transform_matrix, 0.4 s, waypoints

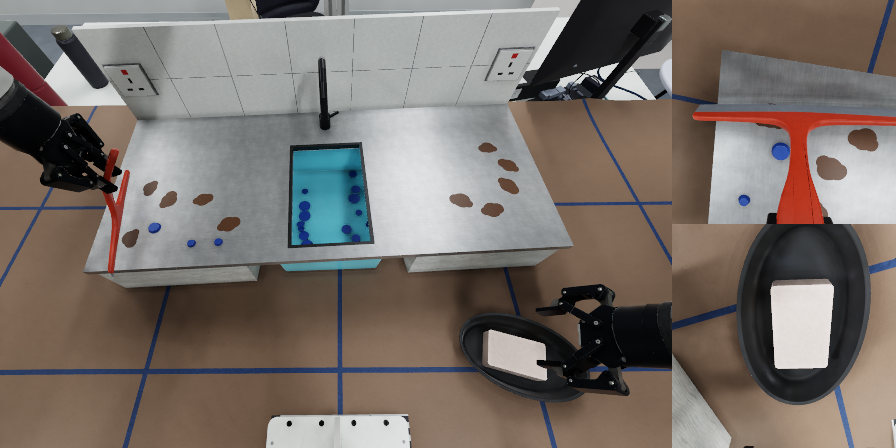R 233 -329 171, 14 44 -89, -96 29 0, 80. L 490 388 272, 2 -23 -97, 99 17 -2, 35. Camera 154 -2 700, 49 0 -87, -2 -100 -1
right matrix: -0.261 -0.956 0.138 0.233 -0.847 0.295 0.442 -0.329 -0.463 -0.002 -0.886 0.171; gripper: 0.080
left matrix: -0.168 0.985 0.023 0.490 0.958 0.169 -0.232 0.388 -0.232 -0.017 -0.973 0.272; gripper: 0.035

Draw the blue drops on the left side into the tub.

right matrix: -0.263 -0.955 0.135 0.231 -0.850 0.296 0.436 -0.338 -0.457 -0.001 -0.890 0.166; gripper: 0.081
left matrix: -0.168 0.986 0.022 0.493 0.958 0.169 -0.232 0.369 -0.232 -0.018 -0.973 0.261; gripper: 0.000
